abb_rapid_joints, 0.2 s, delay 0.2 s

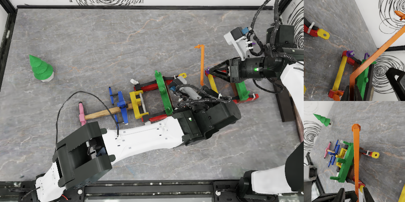R joints -5 91 71 -52 -53 -20, 343 -198 198, 25 78 -57, 50 -61 -61, 24. L joints -70 124 97 -17 -45 -101, 302 -173 151, 84 -22 -50, 34 -51 79, 6. Camera -7 5 853, 36 -2 -93, -1 -100 2
T_ROB_R: MoveAbsJ [-5.3,91.3,71.0,-52.0,-52.9,-19.8], vmax, fine, tool0;
T_ROB_R: g_MoveTo 24.4;
T_ROB_L: MoveAbsJ [-70.1,124.3,97.0,-17.3,-45.4,-101.3], vmax, fine, tool0;
T_ROB_L: g_MoveTo 5.9;

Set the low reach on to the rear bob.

T_ROB_R: MoveAbsJ [-5.3,91.3,71.0,-52.2,-52.9,-19.8], vmax, fine, tool0;
T_ROB_R: g_MoveTo 24.9;
T_ROB_L: MoveAbsJ [-70.1,124.0,97.0,-17.2,-45.4,-100.9], vmax, fine, tool0;
T_ROB_L: g_MoveTo 0.0;
